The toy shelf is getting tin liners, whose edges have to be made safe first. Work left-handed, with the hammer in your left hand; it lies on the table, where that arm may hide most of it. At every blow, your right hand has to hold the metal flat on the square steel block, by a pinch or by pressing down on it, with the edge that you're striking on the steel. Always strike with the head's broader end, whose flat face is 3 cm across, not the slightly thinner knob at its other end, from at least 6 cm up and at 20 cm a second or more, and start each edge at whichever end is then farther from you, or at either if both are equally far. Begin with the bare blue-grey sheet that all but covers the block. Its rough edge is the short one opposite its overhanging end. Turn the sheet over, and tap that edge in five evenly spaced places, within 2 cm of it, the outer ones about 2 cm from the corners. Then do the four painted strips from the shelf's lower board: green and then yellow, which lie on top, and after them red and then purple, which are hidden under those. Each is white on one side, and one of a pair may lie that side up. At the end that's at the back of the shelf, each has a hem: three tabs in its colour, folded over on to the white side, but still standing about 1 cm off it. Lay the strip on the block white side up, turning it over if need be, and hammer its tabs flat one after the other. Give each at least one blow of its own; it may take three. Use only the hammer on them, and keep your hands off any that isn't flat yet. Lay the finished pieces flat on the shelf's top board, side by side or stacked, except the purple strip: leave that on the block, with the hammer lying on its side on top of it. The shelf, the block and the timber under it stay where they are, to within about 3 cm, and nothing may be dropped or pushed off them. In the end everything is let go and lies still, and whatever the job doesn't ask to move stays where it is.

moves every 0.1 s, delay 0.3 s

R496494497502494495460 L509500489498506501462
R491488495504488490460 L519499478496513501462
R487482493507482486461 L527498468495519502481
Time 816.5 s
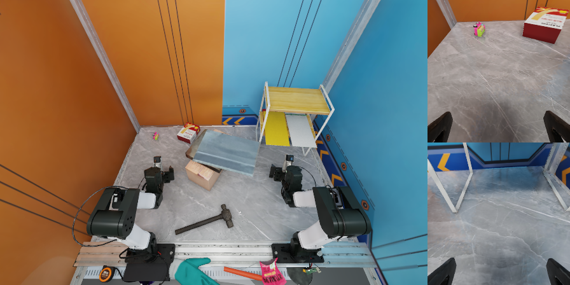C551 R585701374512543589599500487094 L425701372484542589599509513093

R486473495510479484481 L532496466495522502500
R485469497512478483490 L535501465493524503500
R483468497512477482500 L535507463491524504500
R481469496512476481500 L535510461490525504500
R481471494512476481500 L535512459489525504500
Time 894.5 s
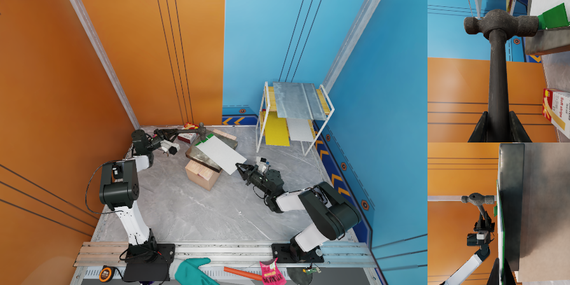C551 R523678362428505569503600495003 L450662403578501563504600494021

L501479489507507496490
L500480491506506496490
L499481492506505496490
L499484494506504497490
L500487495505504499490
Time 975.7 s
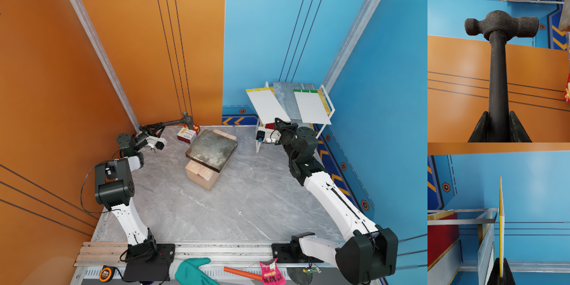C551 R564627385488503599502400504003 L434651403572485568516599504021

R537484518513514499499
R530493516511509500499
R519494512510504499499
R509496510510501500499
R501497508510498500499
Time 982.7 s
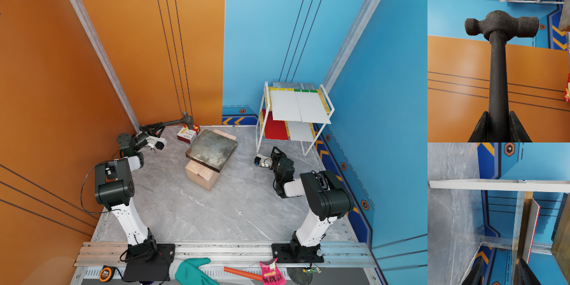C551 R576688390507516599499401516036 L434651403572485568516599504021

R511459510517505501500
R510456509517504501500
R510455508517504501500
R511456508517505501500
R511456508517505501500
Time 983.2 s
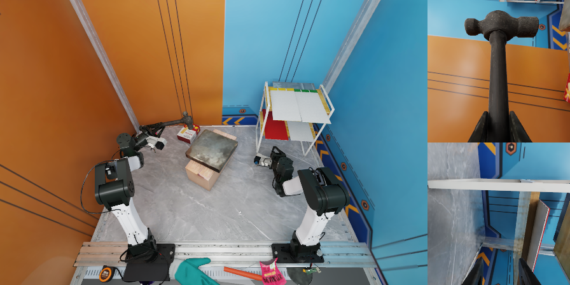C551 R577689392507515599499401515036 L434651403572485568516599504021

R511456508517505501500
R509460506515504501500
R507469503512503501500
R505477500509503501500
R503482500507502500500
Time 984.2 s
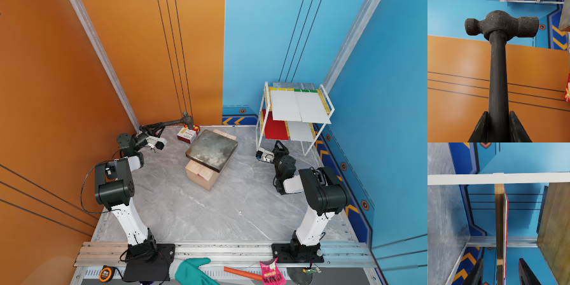C551 R579680395511501599501400501036 L434651403572485568516599504021

hold
R499502500
R499502500
R499502500
R499502500
R499502500
R499502500
R499502500
R501503510501500500500
R502503520502500499500
R504505527503500499500
R504512528502500499500
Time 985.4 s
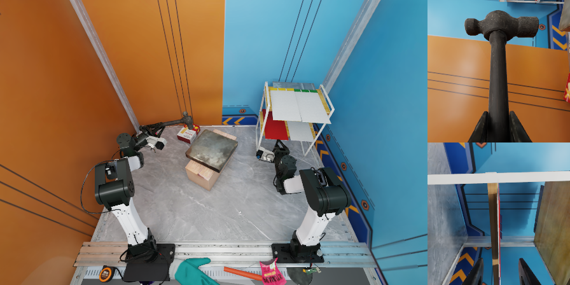C551 R579678395511499599501400499036 L434651403572485568516599504021

R502514518
R500511512
R499507509
R499507507500499500465
R499509505499499500465
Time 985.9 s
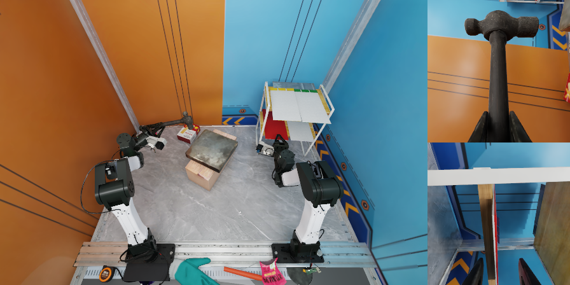C551 R581677404512496599500400496036 L434651403572485568516599504021

R499512502498499500486
R499506502
R499502501
R499502501
R500495501506499500499
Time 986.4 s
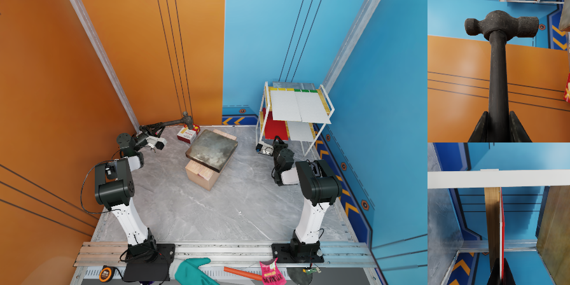C551 R581679406512497599500400497002 L434651403572485568516599504021

R501488502509499500499
R504482501511499499499
R507476500513499499499
R506476500512500499499
R504476499510500499499
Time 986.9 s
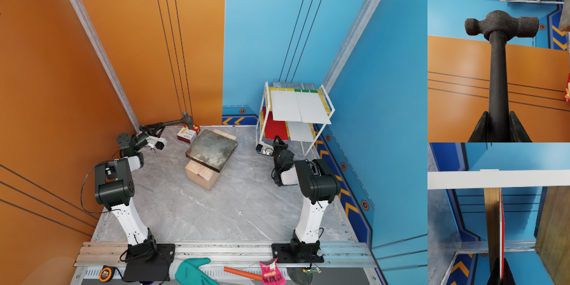C551 R581679406511494599500400494002 L434651403572485568516599504021

R501476499509500500499
R499477499509500500499
R499477499509500500499
R499477499509500500499
R499478499509500500499
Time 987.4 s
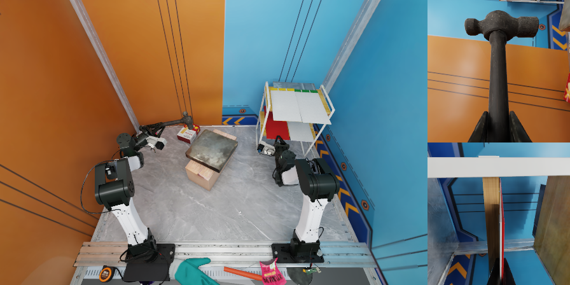C551 R583679406511491599499400491002 L434651403572485568516599504021

R499481499507500500499
R500487499505500500499
R500491498504500500499
R500492498
R500492499
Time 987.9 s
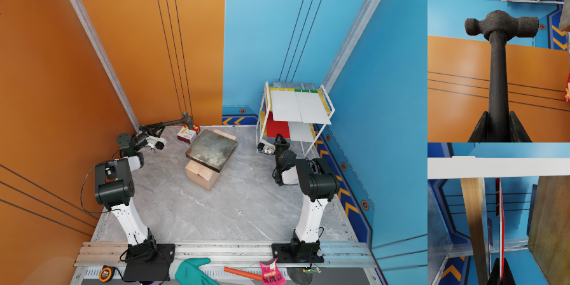C551 R583675407511486598499401486002 L434651403572485568516599504021

R500493498
R500493498
R500493498
R500493498
R500493498
R500493499
R500493499
R500493499
R499490485500500500499
R497487471498500501499
R497486458495501501499
R498487455493501501499
R496497457490501501499
R497514459484501501499
R498527461478501501499
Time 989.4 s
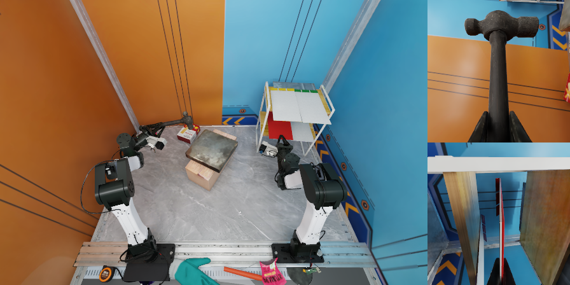C551 R583668398511483598499401483002 L434651403572485568516599504021

R500532462475501501499
R501531462475501501499
R501532462474501501499
R501534463472500501499
R502538464470499500499
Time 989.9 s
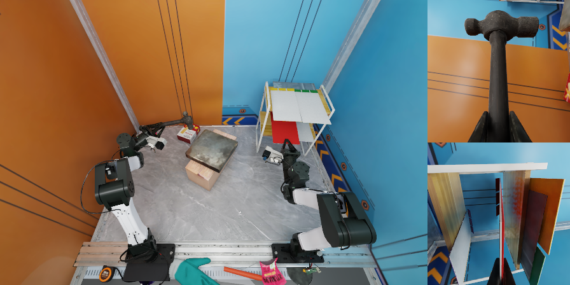C551 R581656380510483598500402483002 L434651403572485568516599504021

R503542464468498500499
R502543464468497500499
R501541465468496500499
R500538466467495500499
R495531466468493500499
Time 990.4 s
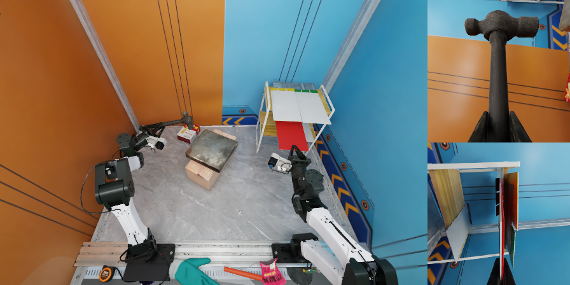C551 R581647363509490599501401490002 L434651403572485568516599504021

R488527465470490500499
R478526468471486499499
R471528471472484499499
R463529479478481498499
R457532485482478498499
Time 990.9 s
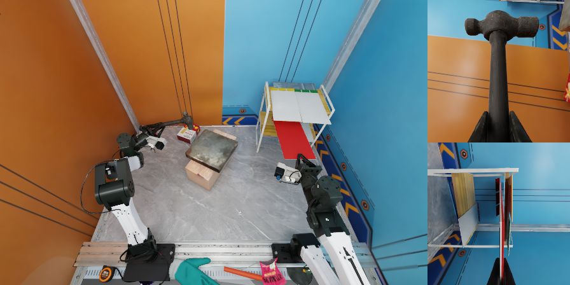C551 R580641348501503600500400503002 L434651403572485568516599504021

R455534494486478501499
R455530501490479504499
R458530509488482511499
R460531516486484516499
R464530518484486520499
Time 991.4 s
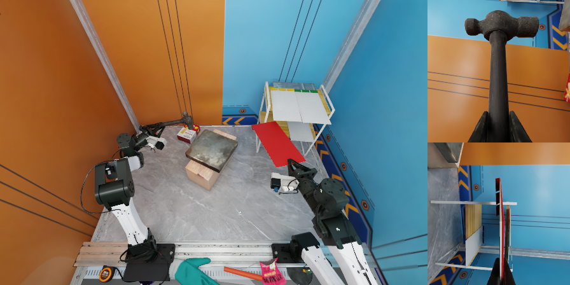C551 R566639342476510597498400510002 L434651403572485568516599504021

R464528518484486522499
R464524515484486523499
R464521514485486524499
R464520514485486524499
R464523514484485524499
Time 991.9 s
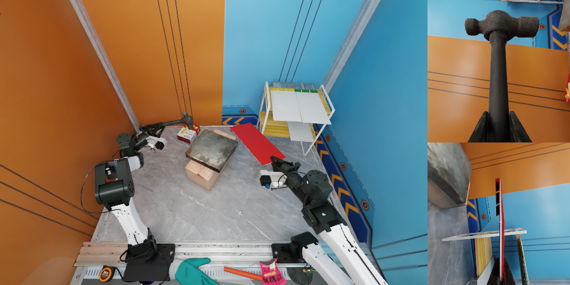C551 R552643348456510589516403518002 L434651403572485568516599504021

R464520513485485524499
R464519513485485525499
R475517507472489536499
R486515501458493546499
R495514497447496554499
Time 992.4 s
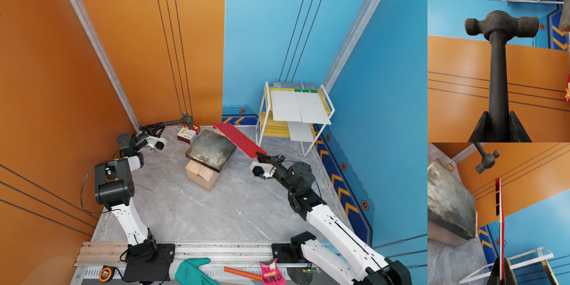C551 R539646356440504580538414533003 L434651403572485568516599504021

R497517498440497558499
R498521498436496560499
R498524499434496560499
R498525499433496561499
R498527499432496561499
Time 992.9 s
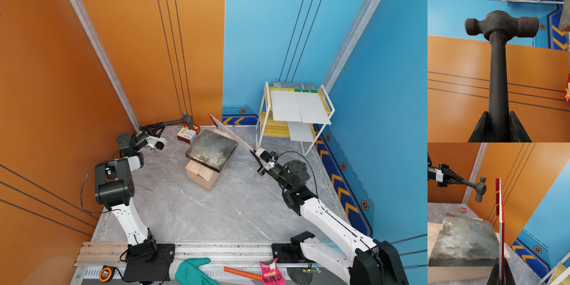C551 R534644357434496575572468562003 L434651403572485568516599504021

R498527500432496561499
R498527500432496560499
R499528500432496560499
R499528500432496560499
R492540503448496543499
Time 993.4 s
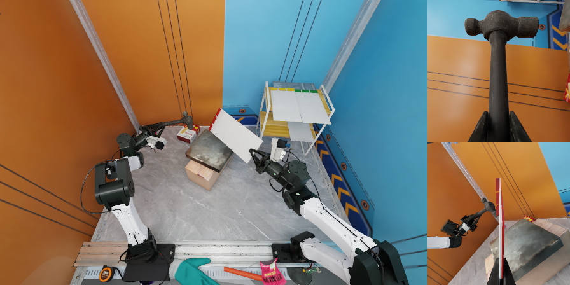C551 R534643357433495574555564554003 L434651403572485568516599504021

R485552506465496526499
R479563509478497512499
R478566511485498505499
R481558510492500503499
R485546510497502503499
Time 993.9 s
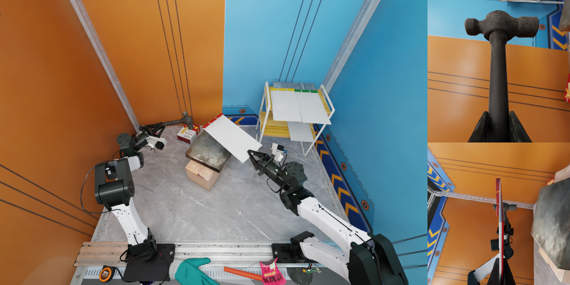C551 R531648358431494572502600510003 L434651403572485568516599504021

R491531506500502502499
R495526504499503500499
R498524503498503499499
R498530503495502497499
R498538503492502495499
